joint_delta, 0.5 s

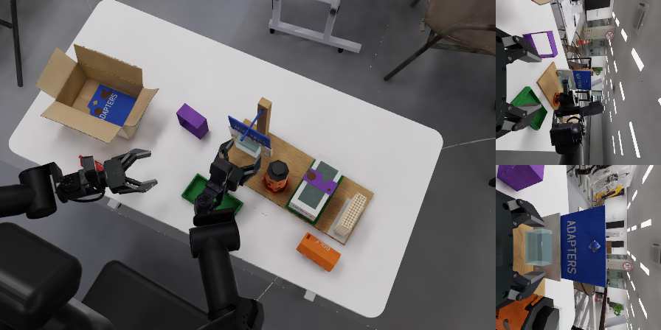R joints -25 -18 56 -71 -40 -9 -44, 573 -94 103, 97 -4 -25, -4 -100 0, 81. L joints -4 47 -51 -91 32 -27 -3, 399 96 124, 70 -70 -10, -71 -71 0, 75. Camera 188 -314 1340, 27 15 -95, 49 -87 0

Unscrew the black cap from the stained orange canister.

R549256502175407628528501 L500500500500500500500501
